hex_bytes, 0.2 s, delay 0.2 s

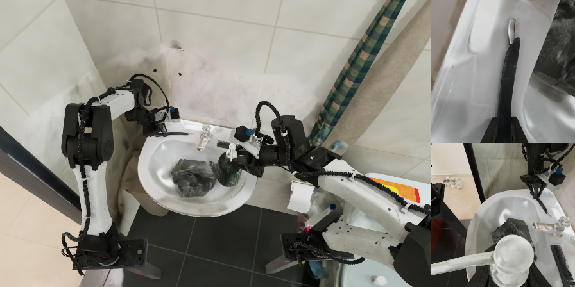R 55 656 347, -84 50 23, 27 2 96, 33. L -189 840 549, 45 89 5, 14 -2 -99, 15. Camera 855, 1 86 51, 100 -1 0

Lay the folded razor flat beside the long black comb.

800800800800800800FFF8D77EE5ED89081B899FFF
